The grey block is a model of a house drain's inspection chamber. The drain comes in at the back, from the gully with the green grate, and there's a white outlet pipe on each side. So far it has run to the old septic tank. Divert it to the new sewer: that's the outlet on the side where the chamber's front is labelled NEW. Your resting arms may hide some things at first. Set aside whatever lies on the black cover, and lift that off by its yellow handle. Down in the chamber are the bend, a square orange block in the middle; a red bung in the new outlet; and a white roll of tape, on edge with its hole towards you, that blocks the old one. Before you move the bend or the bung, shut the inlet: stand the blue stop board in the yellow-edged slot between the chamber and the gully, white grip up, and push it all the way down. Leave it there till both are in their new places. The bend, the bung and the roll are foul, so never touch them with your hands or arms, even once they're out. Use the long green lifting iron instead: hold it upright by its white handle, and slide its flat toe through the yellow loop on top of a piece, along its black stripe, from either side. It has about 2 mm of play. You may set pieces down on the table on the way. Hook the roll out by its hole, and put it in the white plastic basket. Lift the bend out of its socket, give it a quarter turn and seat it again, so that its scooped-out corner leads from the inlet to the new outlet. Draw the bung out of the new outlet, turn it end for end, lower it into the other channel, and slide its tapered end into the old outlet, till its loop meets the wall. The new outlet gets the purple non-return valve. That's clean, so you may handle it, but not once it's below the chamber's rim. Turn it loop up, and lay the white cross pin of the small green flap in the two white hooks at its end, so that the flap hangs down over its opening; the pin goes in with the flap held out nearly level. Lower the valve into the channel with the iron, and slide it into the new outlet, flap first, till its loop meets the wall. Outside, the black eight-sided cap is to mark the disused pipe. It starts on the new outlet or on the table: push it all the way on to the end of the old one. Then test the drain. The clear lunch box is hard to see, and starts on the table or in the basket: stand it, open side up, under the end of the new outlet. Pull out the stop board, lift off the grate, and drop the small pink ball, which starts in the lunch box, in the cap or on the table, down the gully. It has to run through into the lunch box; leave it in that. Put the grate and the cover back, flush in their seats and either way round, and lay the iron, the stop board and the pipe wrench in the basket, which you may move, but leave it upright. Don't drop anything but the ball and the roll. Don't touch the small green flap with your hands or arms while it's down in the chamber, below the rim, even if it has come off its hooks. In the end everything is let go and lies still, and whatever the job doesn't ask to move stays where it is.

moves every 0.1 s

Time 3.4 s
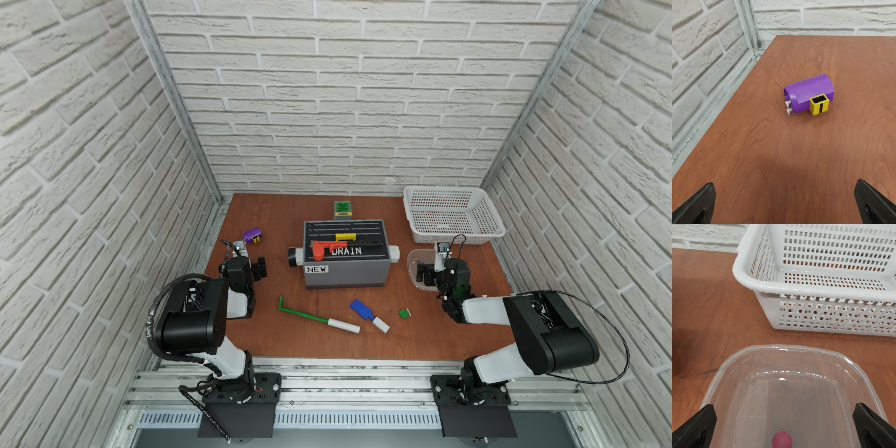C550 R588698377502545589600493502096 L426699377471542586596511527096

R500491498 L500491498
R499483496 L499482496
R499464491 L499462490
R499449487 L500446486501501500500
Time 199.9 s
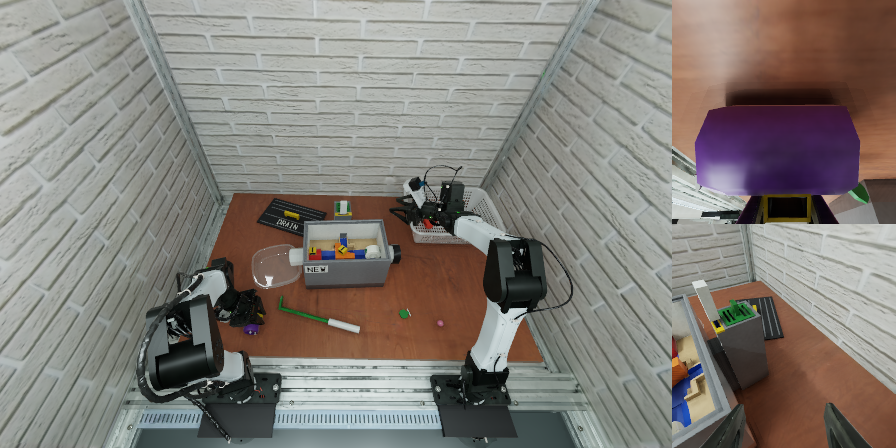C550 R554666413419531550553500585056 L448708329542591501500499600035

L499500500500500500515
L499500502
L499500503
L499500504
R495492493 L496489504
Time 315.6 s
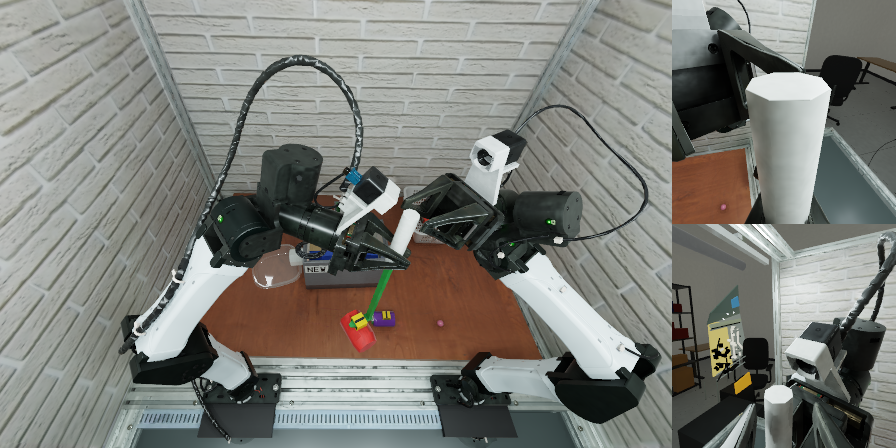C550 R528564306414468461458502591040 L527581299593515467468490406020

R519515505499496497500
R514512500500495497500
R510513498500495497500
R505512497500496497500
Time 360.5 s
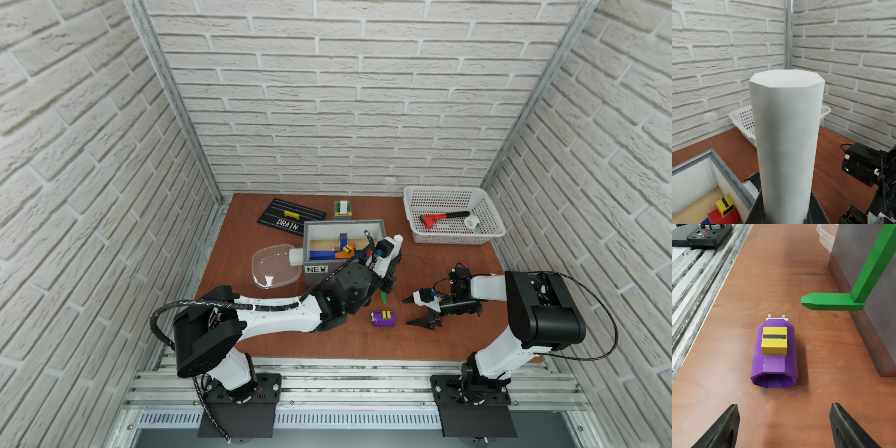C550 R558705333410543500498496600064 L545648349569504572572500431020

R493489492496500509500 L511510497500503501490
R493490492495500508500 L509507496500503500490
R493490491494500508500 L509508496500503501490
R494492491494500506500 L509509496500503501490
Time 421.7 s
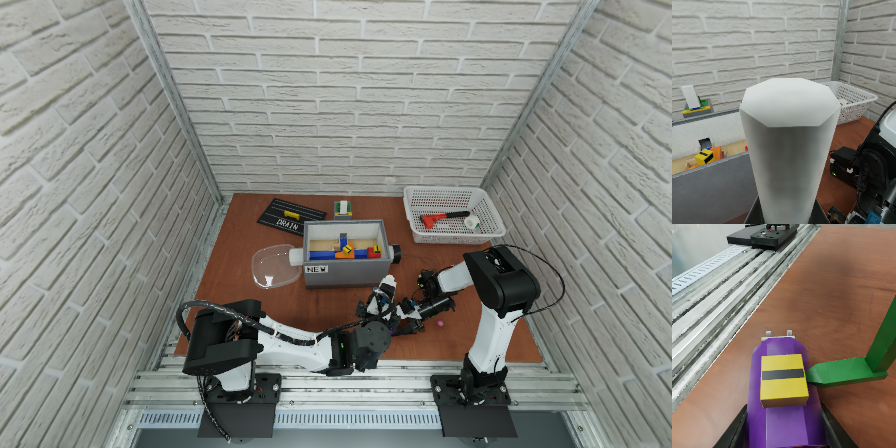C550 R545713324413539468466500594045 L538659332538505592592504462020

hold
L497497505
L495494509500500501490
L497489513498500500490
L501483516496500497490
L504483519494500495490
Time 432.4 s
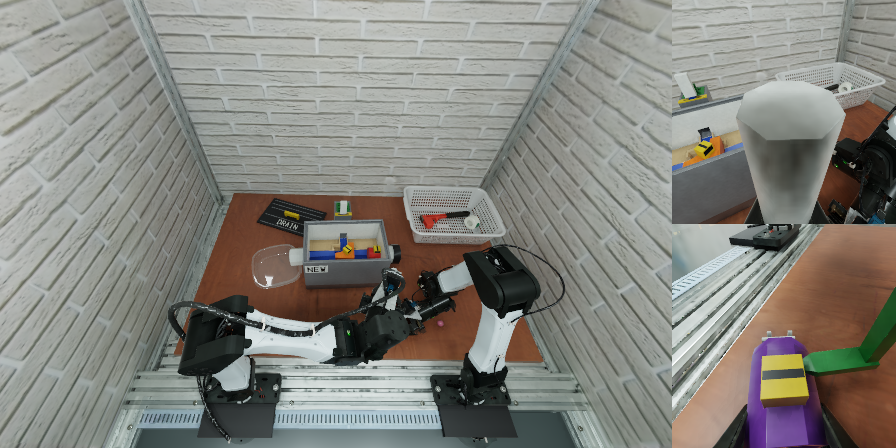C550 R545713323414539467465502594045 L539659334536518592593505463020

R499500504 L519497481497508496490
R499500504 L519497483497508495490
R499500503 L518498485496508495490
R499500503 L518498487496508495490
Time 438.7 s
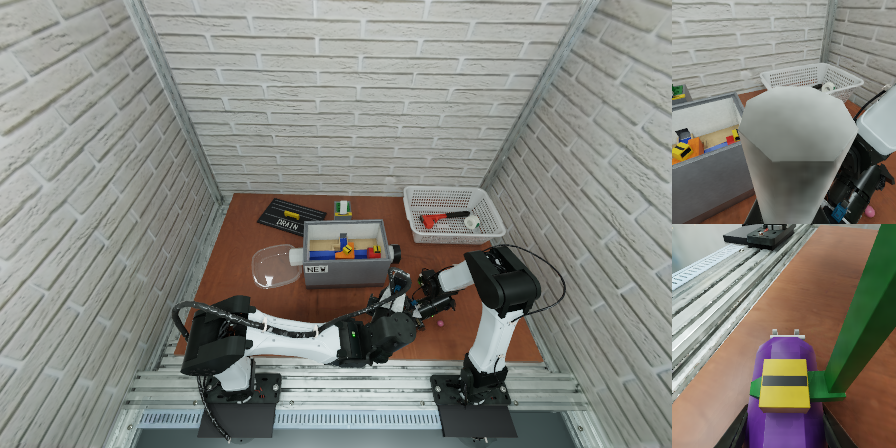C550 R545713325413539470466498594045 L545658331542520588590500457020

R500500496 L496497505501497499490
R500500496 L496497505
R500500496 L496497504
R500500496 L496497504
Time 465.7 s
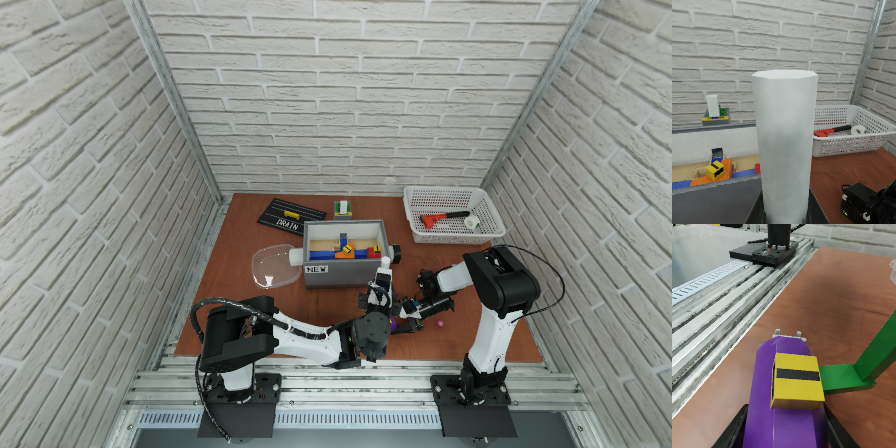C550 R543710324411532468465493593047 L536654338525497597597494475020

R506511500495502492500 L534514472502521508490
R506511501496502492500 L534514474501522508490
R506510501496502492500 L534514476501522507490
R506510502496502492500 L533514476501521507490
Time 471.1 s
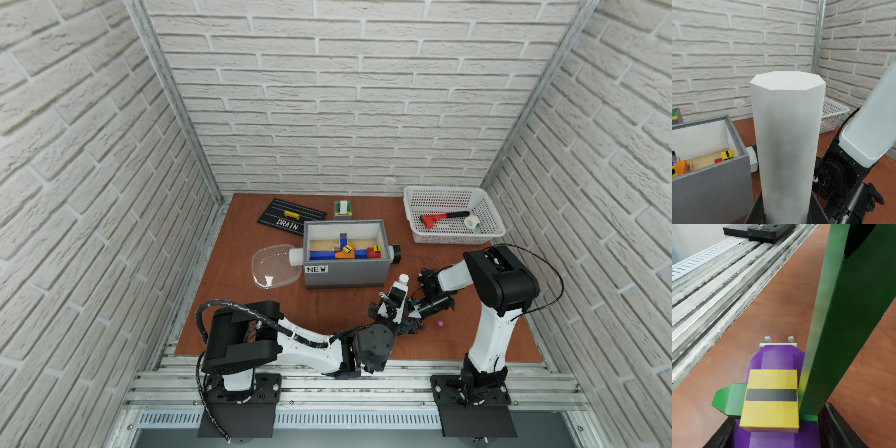C550 R545714325414540469465498594054 L546657329547498588588497453020

R499495494497501502500 L492501508501494503490
R499496495497500501500 L492501506501494503490
R500497495 L493501505501495503490
R501499495 L495501504501496503490
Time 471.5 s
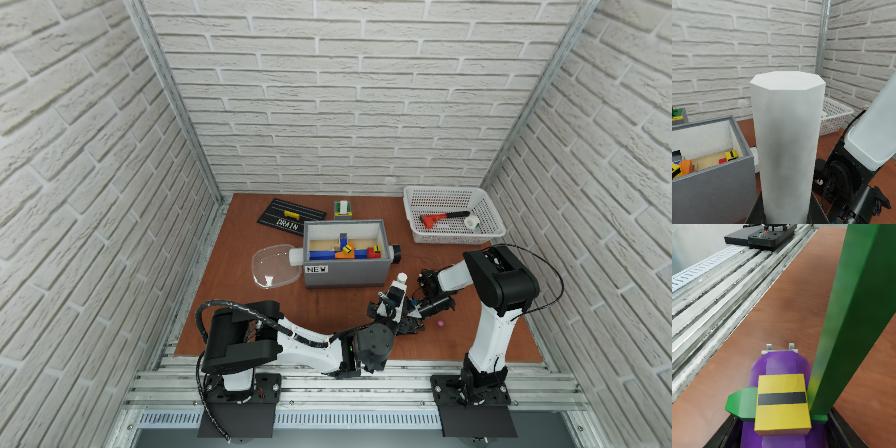C550 R545713325413538469466499594054 L545657330544498590590498456020

R501499496 L497501503501497503490
R501500497500500499486 L498501502501498503490
R500500498500500499486
R500500499501500500493
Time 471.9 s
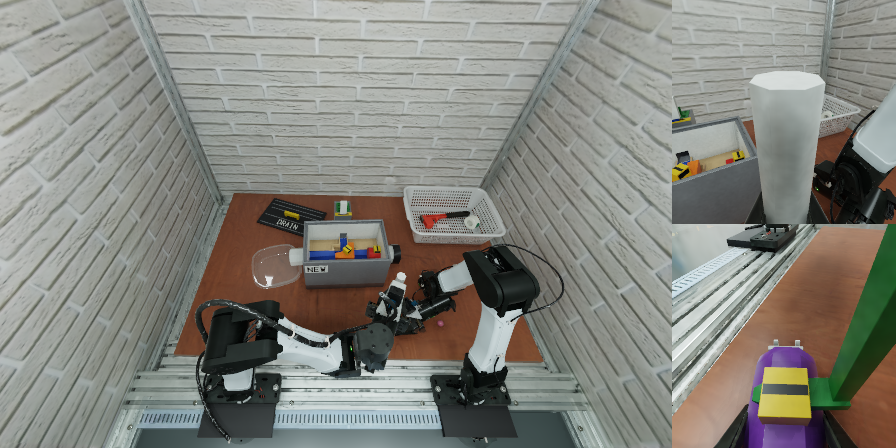C550 R545713324413538468466501594045 L544657330542498591591500458020

hold
L502501500
R500500502 L502501499
R500500502501500500506
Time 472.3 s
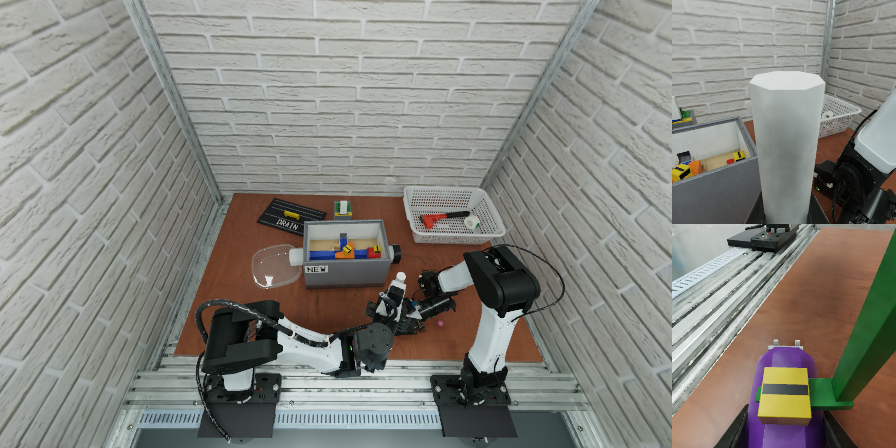C550 R545713324413538468466500594045 L544657331542498591591500458020

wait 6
L502499498500501499490
L503498497
L503499496500502499490
L502500495
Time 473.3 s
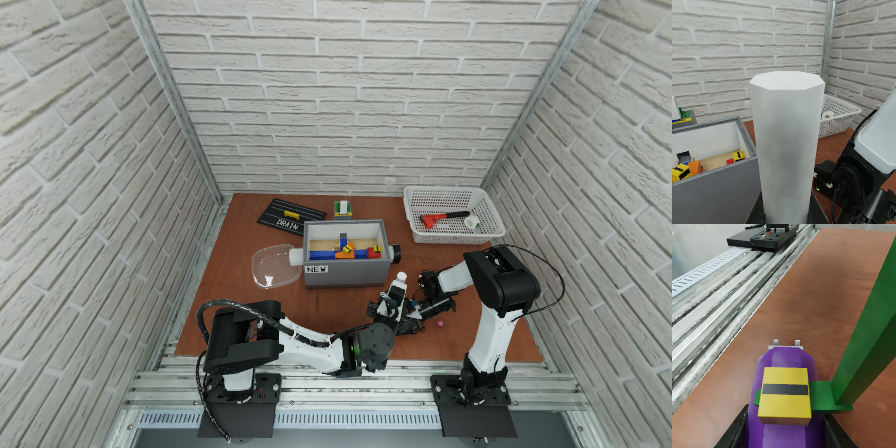C550 R545713324413538468466500594045 L545657331542498591591500458020

L502501493500503500490
L503501492
L502501493
L501501495
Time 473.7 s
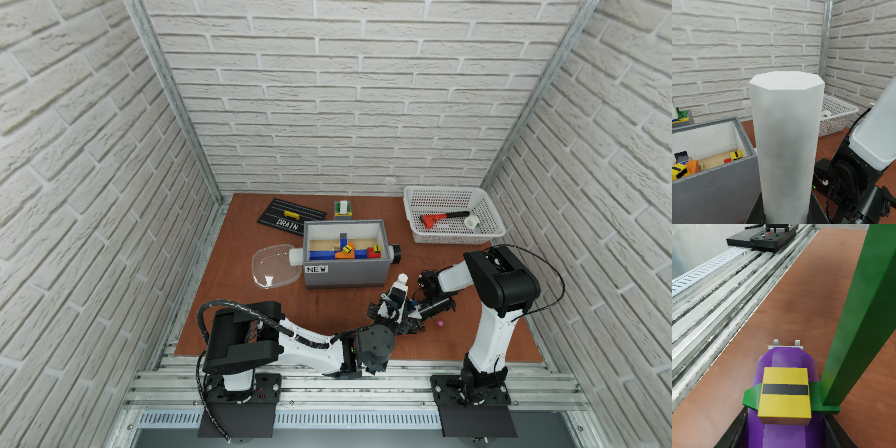C550 R545713324413538469466500594045 L545657329543498590590500457020

L501501496
L501501497
L501501497
L500501497
L500501498
hold
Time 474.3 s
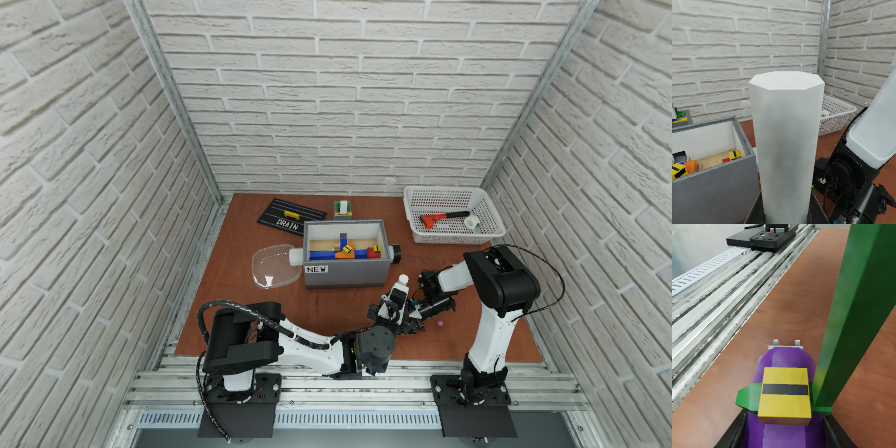C550 R545713324413538469466500594045 L546657329544498590590500456020

hold
hold
hold
R500501499500500500526
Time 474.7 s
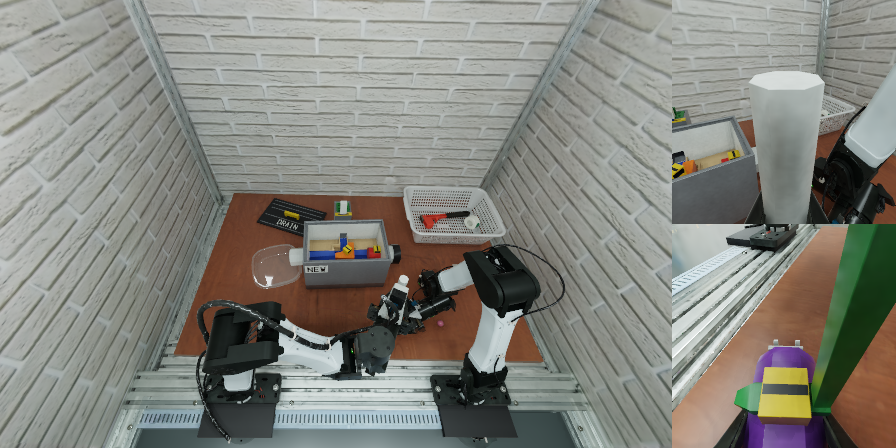C550 R545713324413538468466500594049 L546657329544498590590501456020

R500500500500500500526
R500500500500500500516
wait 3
R508496499499503499500
R515491498498506499500
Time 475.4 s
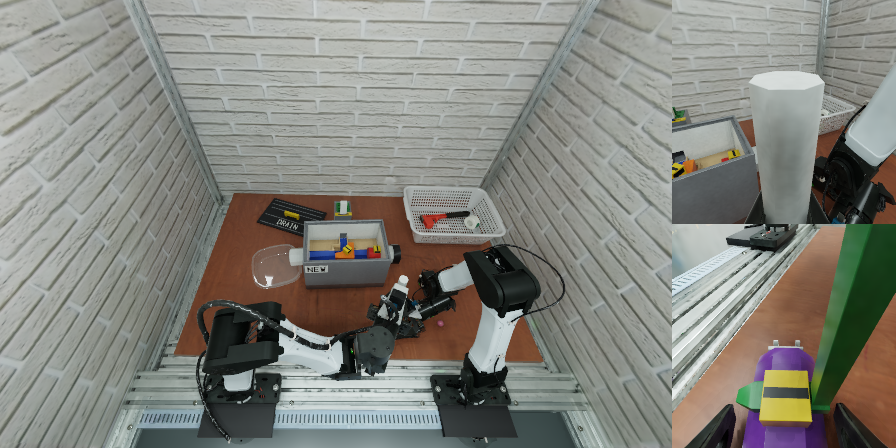C550 R546712325413538470467500594070 L546658329544498590590501456020

R522484501498509499500
R525480501498510499500
R525476500498511499500
R524473497497512499500
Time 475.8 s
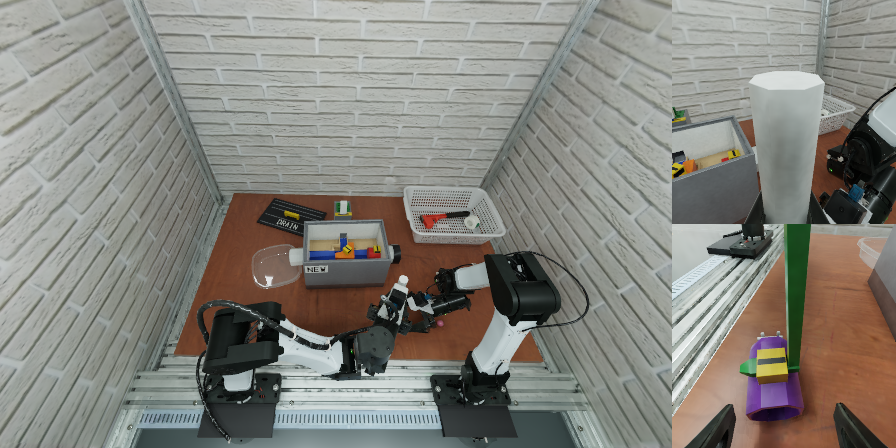C550 R554706329409538483481498598070 L546658329544498590590501456020

R521472498497511499500 L497491500500500498490
R519474500497510499500 L495483499500500495490
R513484499496506499500 L497479502499500496490
R509491499497504499500 L500476505498500496490
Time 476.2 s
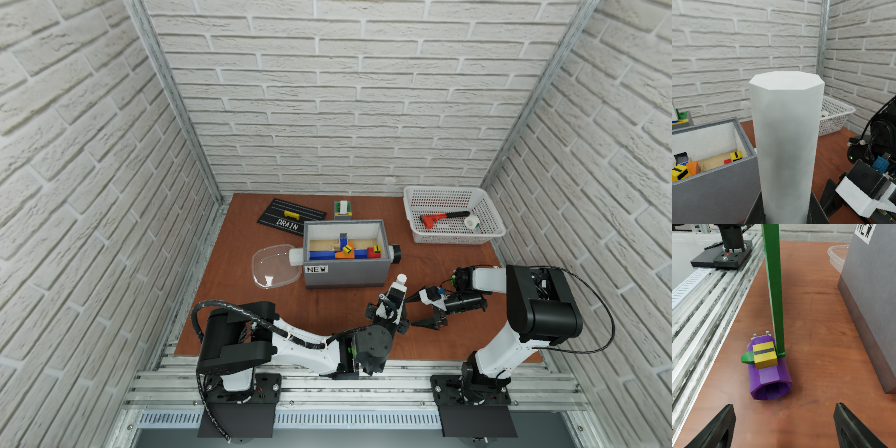C550 R559698330407537493492499600070 L544656328545498590590501455020

R505496498 L502474508497501497490
R503498498 L504469510495501496490
R502499498 L504467513494500496490
R502499499 L503469513494499496490
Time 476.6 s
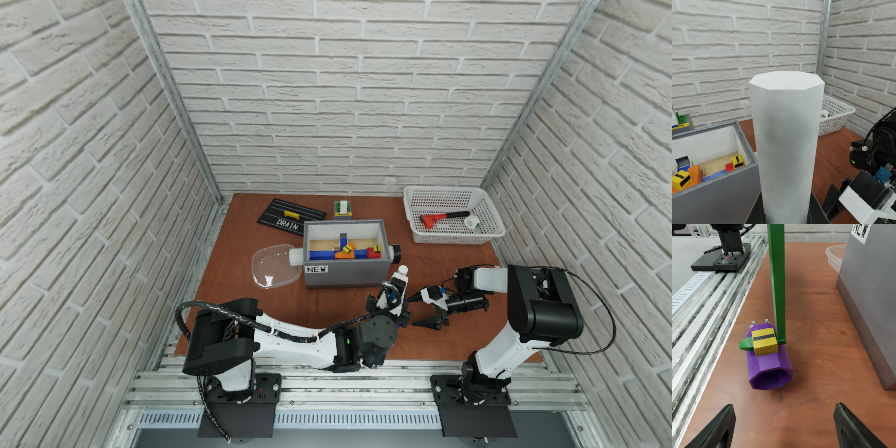C550 R560698330407537494493501600070 L544650331545502589589499455020

R502499499 L503480509495499497490
R502499499 L502490506495499498490
L502493504497499498490
L502488504498499496490
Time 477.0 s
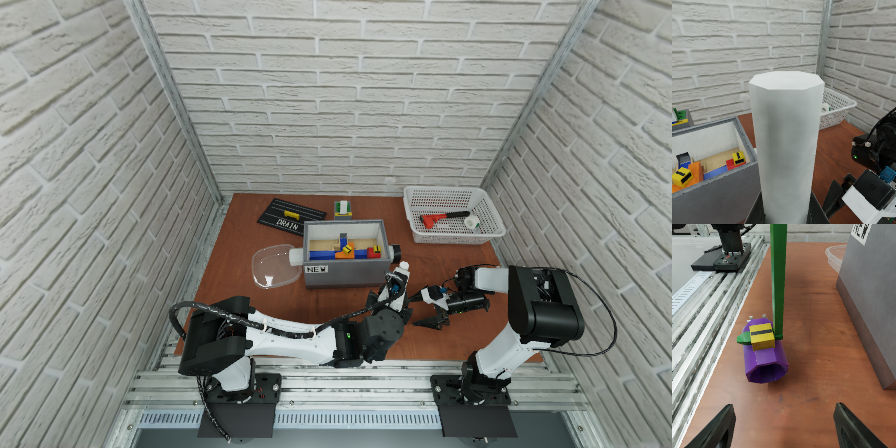C550 R560697330407537494493500600070 L545651332545508589589500455020

L502482504499499494490
L502480504500499493490
L502479504501499492490
L501478504501498492490
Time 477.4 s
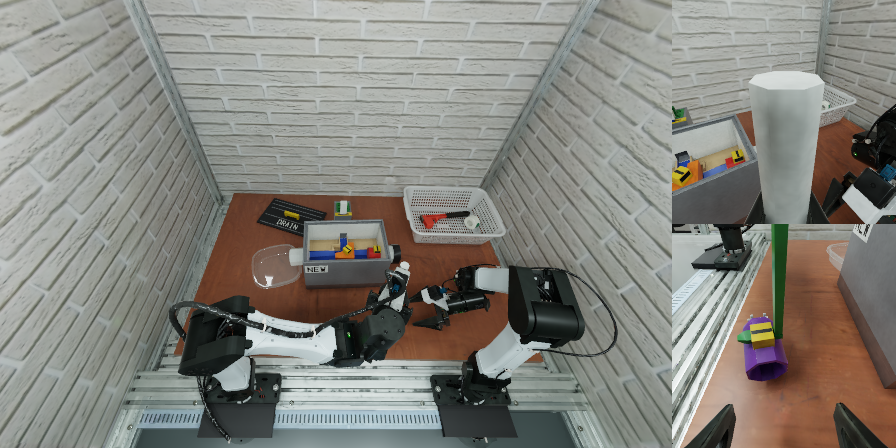C550 R560697330408538493493500600070 L545651332545509589589500454020

L501480503501498493490
L500484502501499494490
L499491501500499496490
L498496501
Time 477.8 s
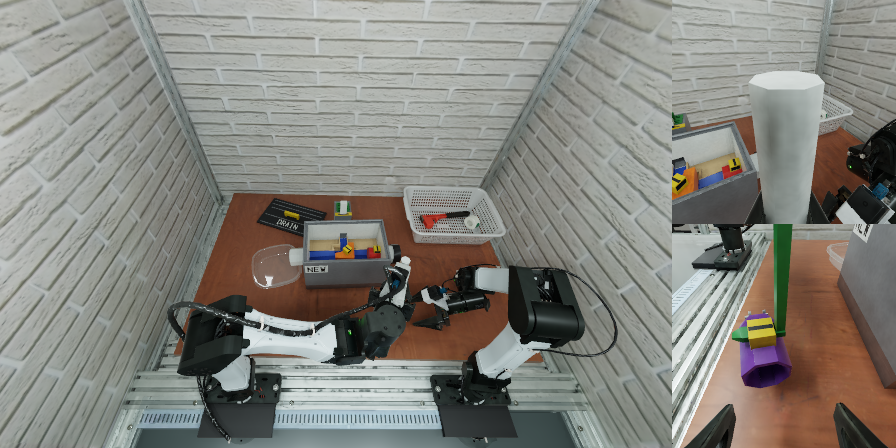C550 R560697330408538493493500600070 L546647333545506589589496455020

L499499501
hold
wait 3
L498492503
L496485506
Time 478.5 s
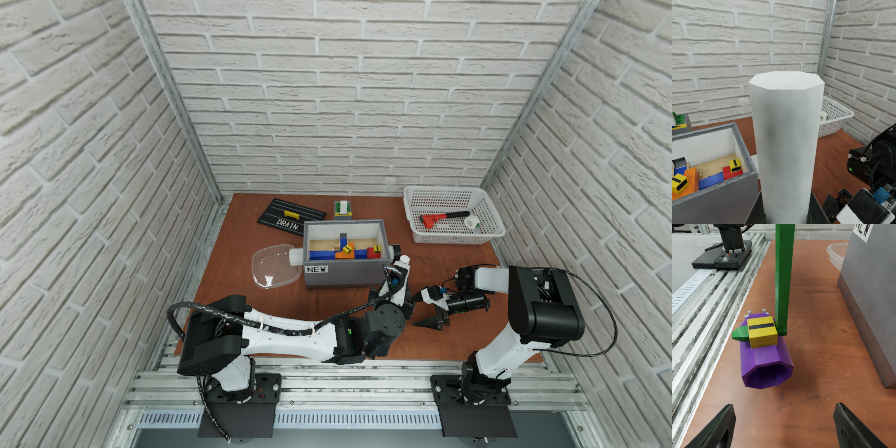C550 R560697330408538493493500600070 L545646333544505590590495456020

L492467513501502501490
L489454517501503502490
R496507494500496494500 L484443521501505503490
R493515488499493487500 L482440522500507506490
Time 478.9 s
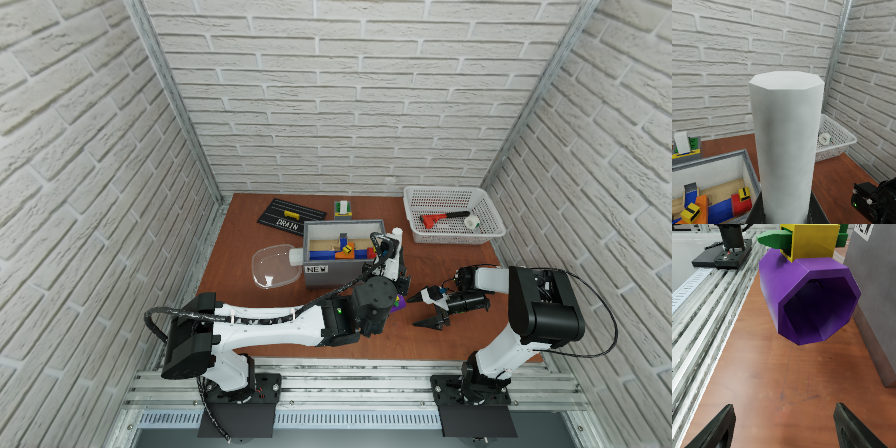C550 R560698330409540492491500600070 L539626341542501591590488458020

R492522485499490478500 L479445521500508508490
R493528483498490472500 L478452519499509511490
R497531489500494468500 L480463515498510512490
R500531495502497466500 L482471513498511513490
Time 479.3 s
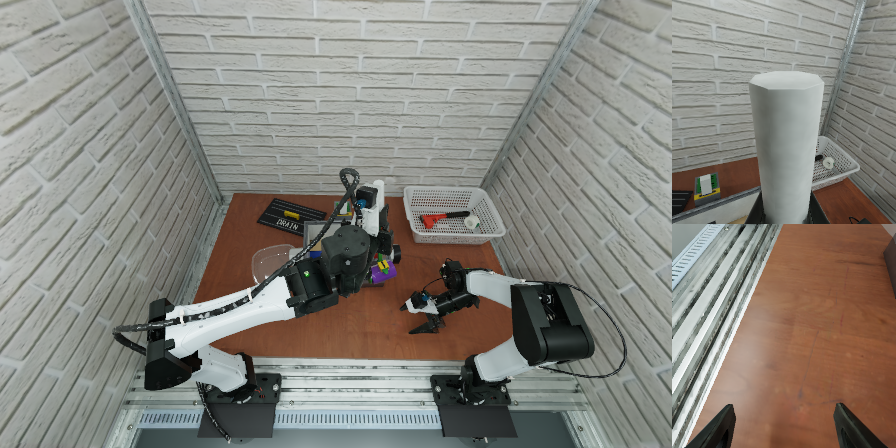C550 R556702325423562482478501597070 L527602350543498590589487457020

R501527504507503466500 L485480509497511513490
R502523511511507468500 L488486506497510512490
R500516519516513471500 L490489504497510511490
R498510525519517475500 L491490503497510509490
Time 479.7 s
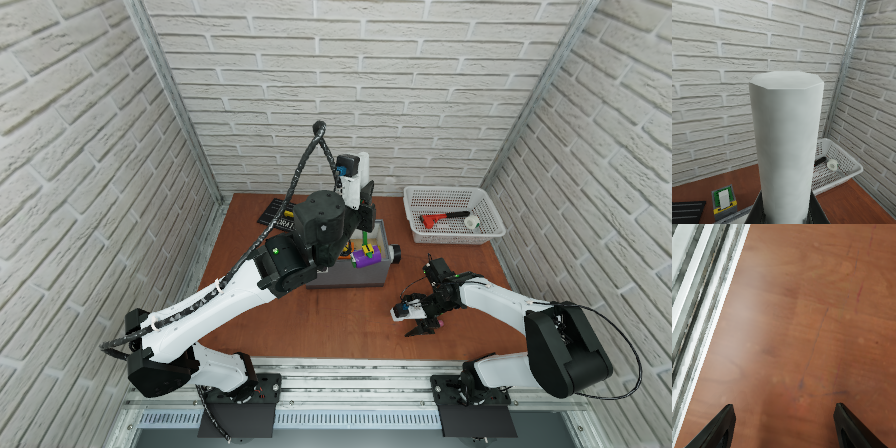C550 R554706325445583491477496597070 L519591354547500588588490453020

R494500530522522481500 L490491505497509509490
R491492534525525486500 L490490505497509508490
R488483535526527494500 L490490506497509508490
R485477536527528499500 L491492507497509507490
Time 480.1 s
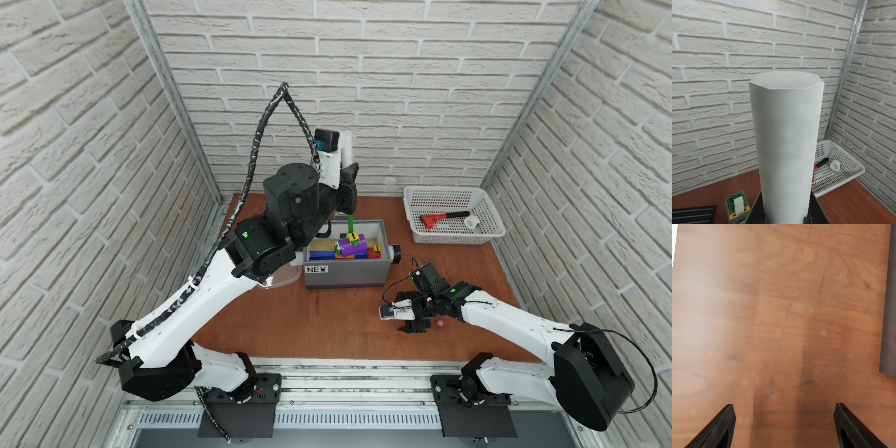C550 R551703330458589517490477597070 L510582357549500587587491451020

R484471533526529506500 L493496507497510507490
R482465531525528510500 L495500509496510508490
R482461528523527515500 L495503512496511508490
R482458526522526519500 L494504514496512507490
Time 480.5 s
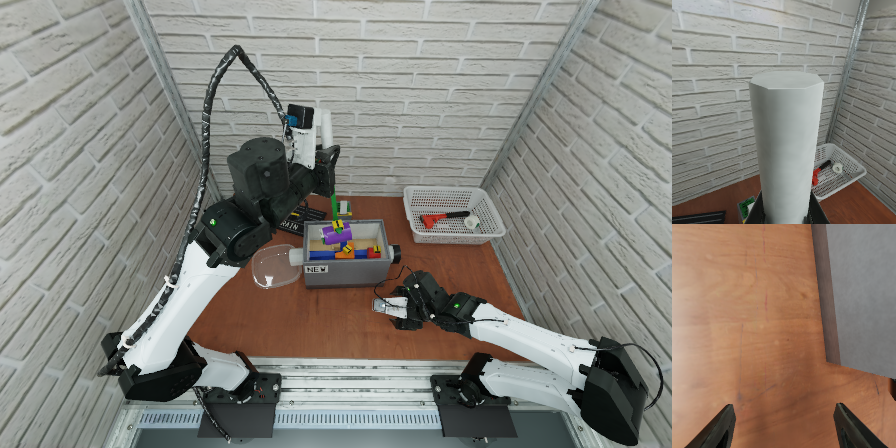C550 R546694334460581543511458590070 L501575360551500586586492449020

R482455522521525522500 L495509520497513505490
R483453518520524525500 L499513526499514504490
R483448514519523529500 L504522528499514503490
R484445512518524532500 L508526528500514503490
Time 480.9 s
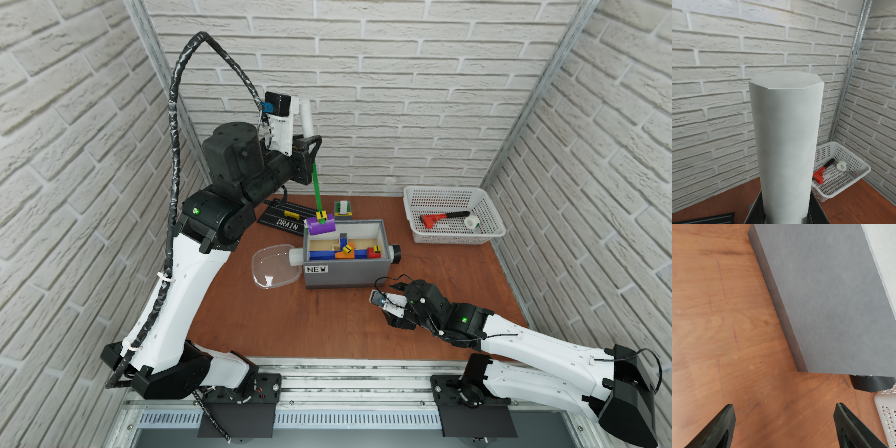C550 R541683335456566561533449579070 L493575367555502584584492446020

R487444509515523535500 L511530526500514502490
R489444508514522536500 L511529524502513501490
R493443506511521539500 L512531526503512501490
R495440503510520541500 L512534528503511501490
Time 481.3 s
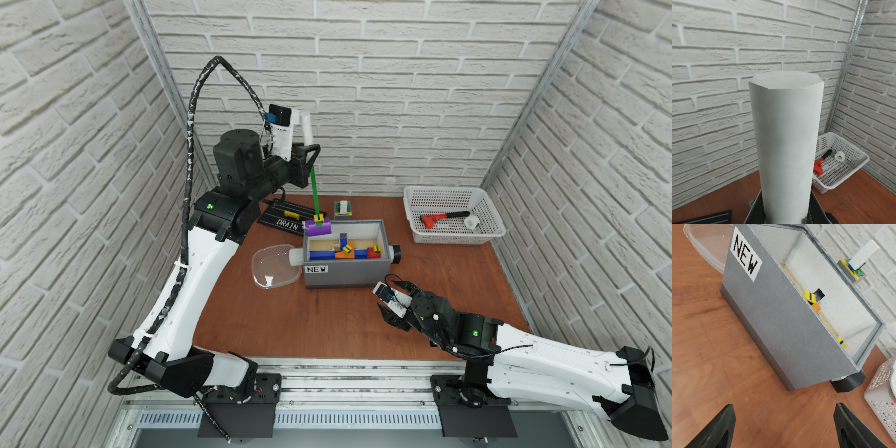C550 R538671333451547573557454568070 L492586375560505580580491440020

R498437499508520545500 L512535527503510501490
R501434496507520549500 L512537528503509500490
R506439496504519548500 L513547529503508500490
R511445497502518546500 L512555531503508500490
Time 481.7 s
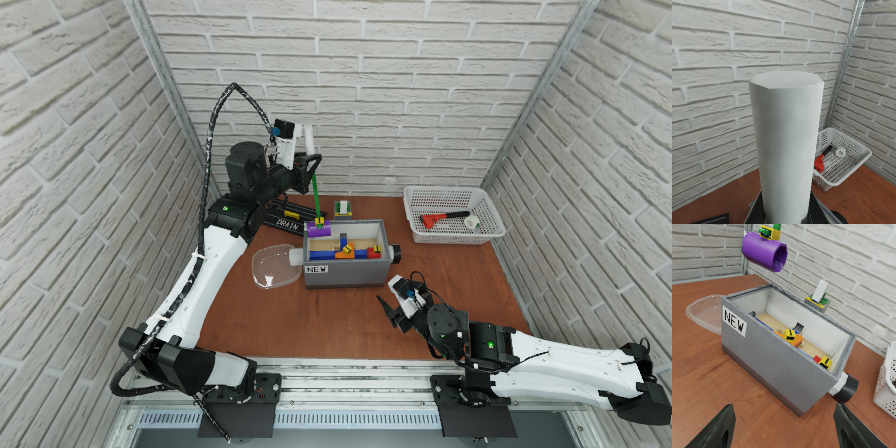C550 R538656330448525581578475558070 L492598382563505577577491437020

R513458501501516537500 L512556528503508500490
R512468502501514529500 L511552525504507500490
R509478504501511521500 L510537511507507500490
R505483504501508516500 L509525499510506499490
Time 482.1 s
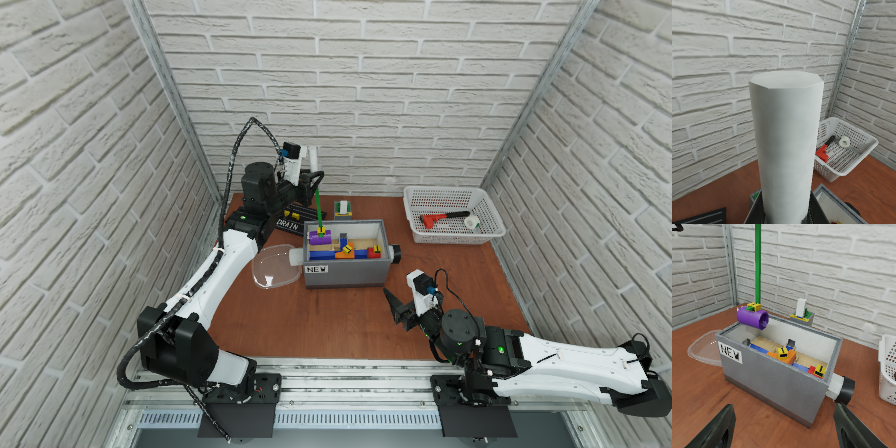C550 R541649329452515586586491550070 L493615389566506575575490435020

R503486503501505513500 L508522493510505499490
R501487503501504512500 L507523490509504499490
R500487502501503512500 L505514490508504500490
R500488502501503512500 L504505492507504500490
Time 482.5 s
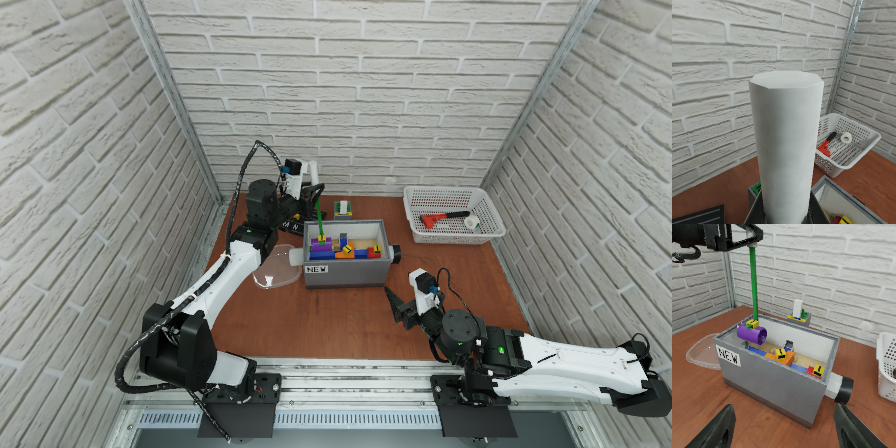C550 R542648330453514587587494548070 L493623388566504575575492434020

R500488502501503510500 L505497494506504500490
R499489501502502509500 L505497494505504500490
R499490501502501507500 L505501494504503501490
R498493500501500505500 L505503495503503501490
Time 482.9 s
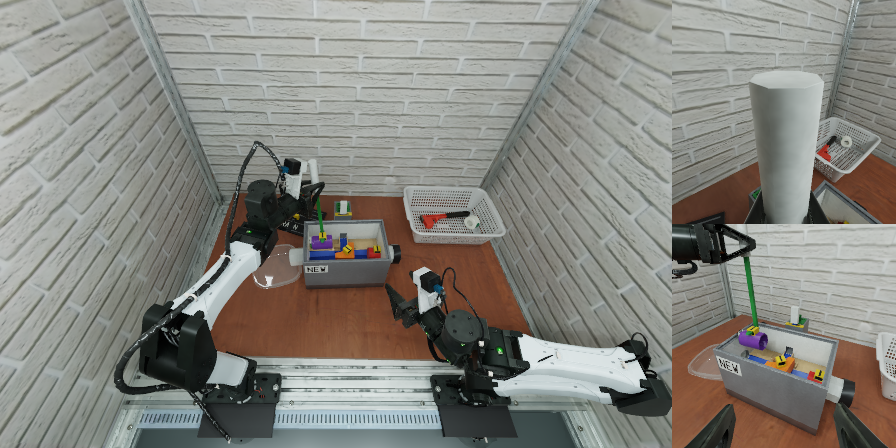C550 R542646330454510588589499546070 L493622387566501575575493434020

R499496500 L505504495502503501490
R499498500 L504504496502503501490
L504503497
L503501498
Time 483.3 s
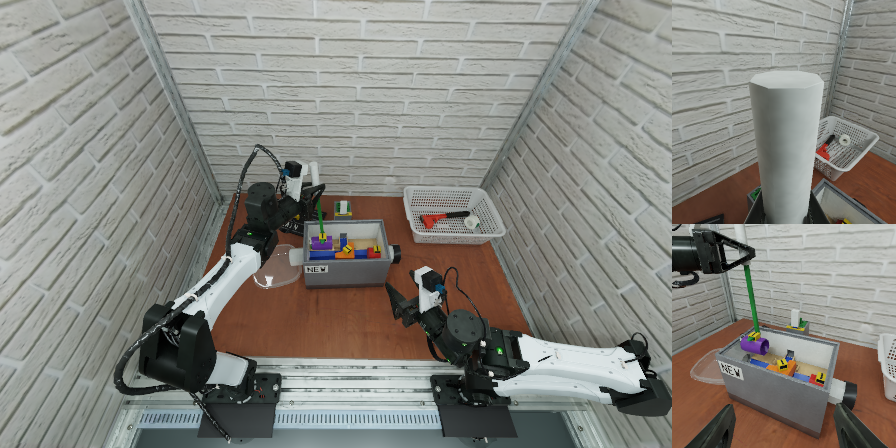C550 R542645330454509588589501546070 L494623387568500573573495432020

L502500499
hold
hold
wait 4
L497507496502500499490
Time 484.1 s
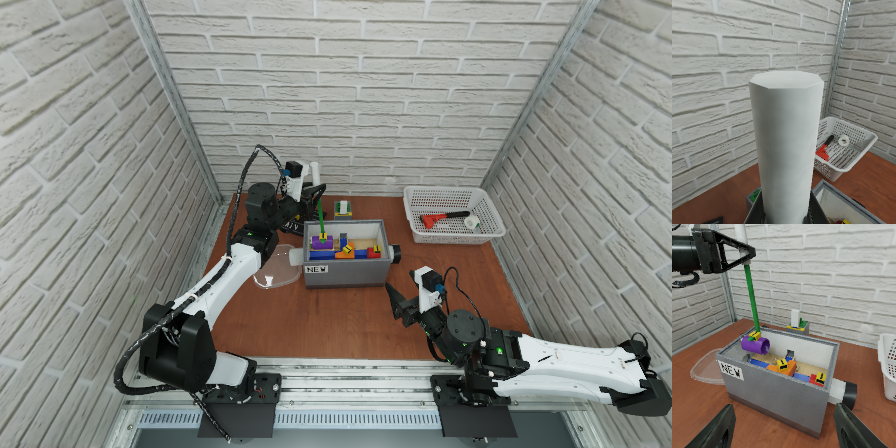C550 R542645330454509588589501546070 L494623386568499573573496432020

L494512492504500498490
L494517486507501497490
L494513483511502495490
L497512491509502496490
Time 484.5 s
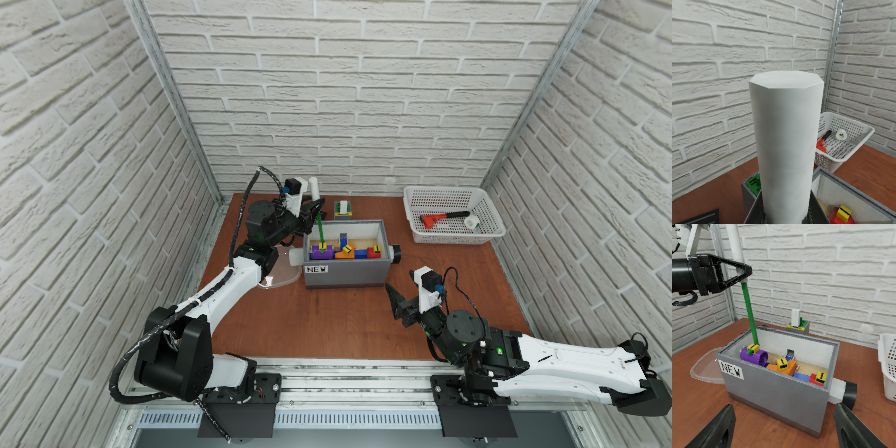C550 R542646330454509588589501546070 L494632381570497571571497430020

L500512499506502497490
L501507508503501498490
L501510513
L501517514496500500490
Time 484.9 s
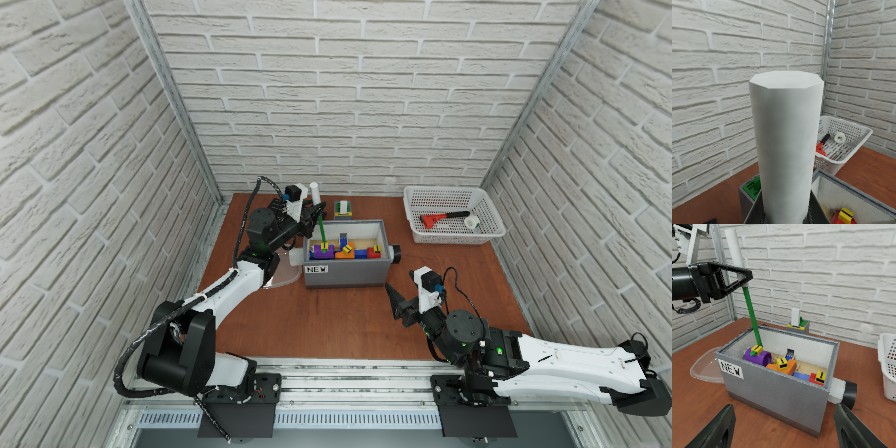C550 R542646330454509588589500546070 L495634381571492570570500429020

L500520514494499500490
L500520513494499500490
L500520513494499500490
L500518512494499500490
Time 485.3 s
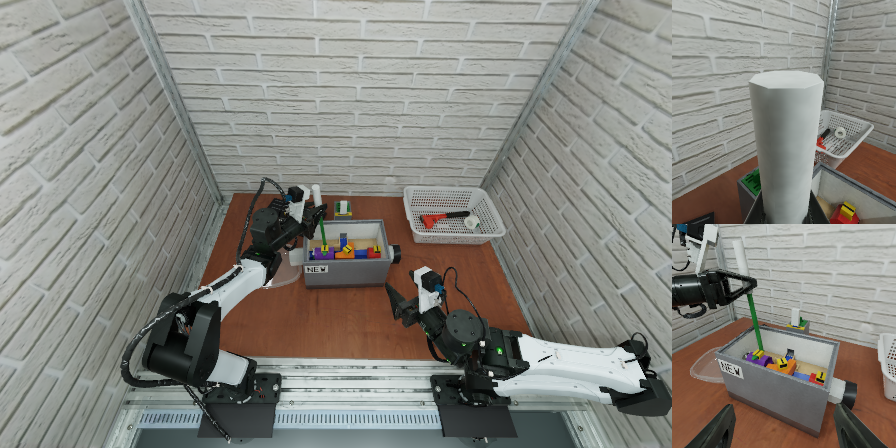C550 R542646330454509588589500546070 L495638384571495570570498428020

L499516511495499500490
L499513509496499500490
L499512508496499500490
L498510507496499500490
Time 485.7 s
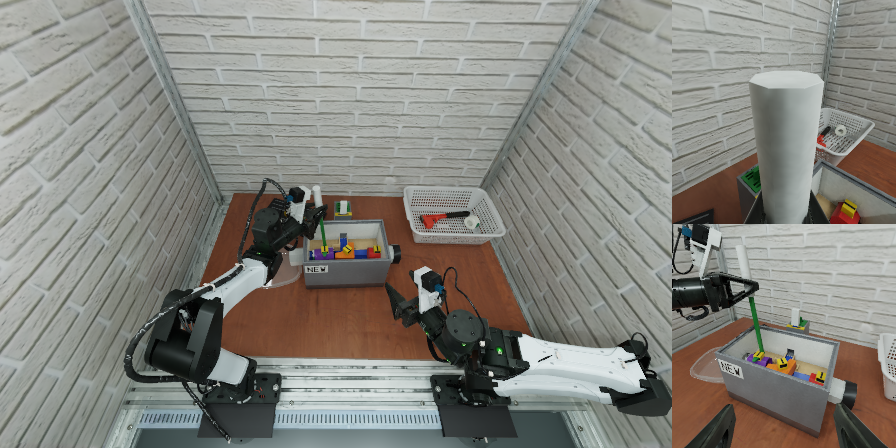C550 R542646330454509588589500546070 L495640384571496570570497429020

L498509507497499500490
L498509507496499500490
L498509507496499500490
L498508506497499500490
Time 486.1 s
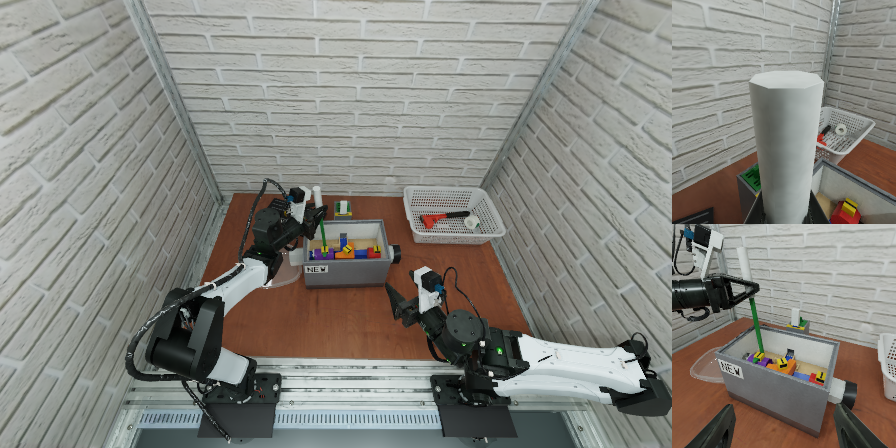C550 R542646330454509588589500546070 L495641385571497570570497429020

L498505505
L499501503
hold
L498501501
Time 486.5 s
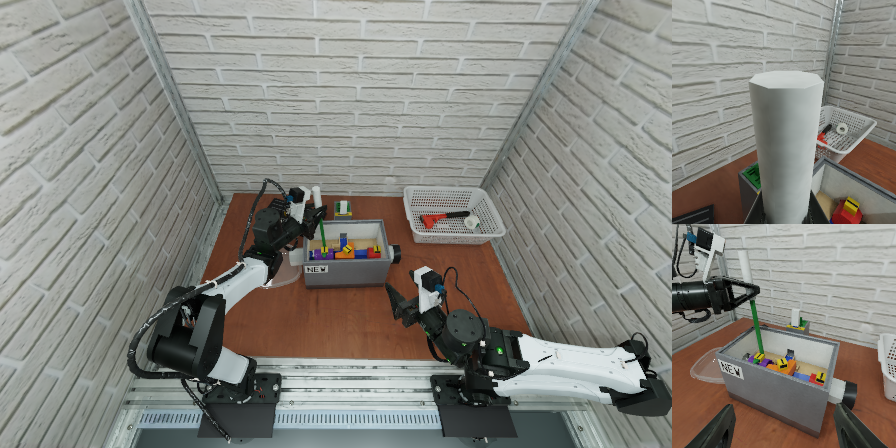C550 R542645330454509588589501546070 L495642386571497570570496429020

L497501500
L496501500
L496501500499499500490
L498501499
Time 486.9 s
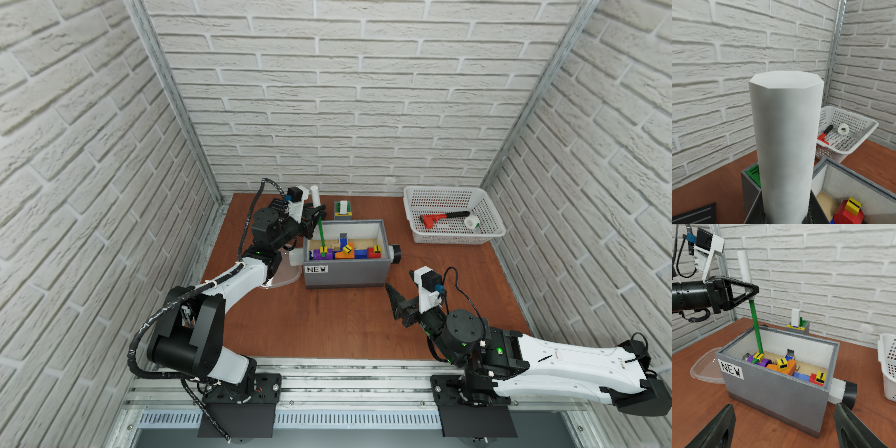C550 R542645330454509588589501546070 L494642386570497571571495430020

hold
hold
hold
hold
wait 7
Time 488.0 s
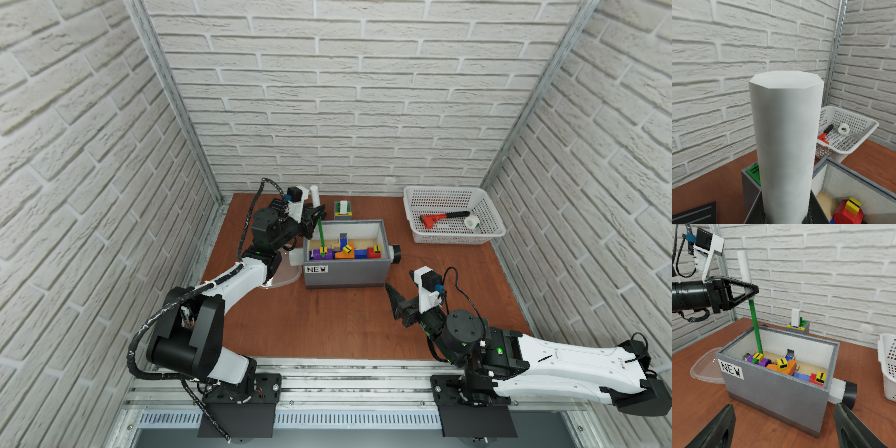C550 R542645330454509588589501546070 L494642386570498571571494430020

hold
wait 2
L497502501
L493502502500498500490
L490503503
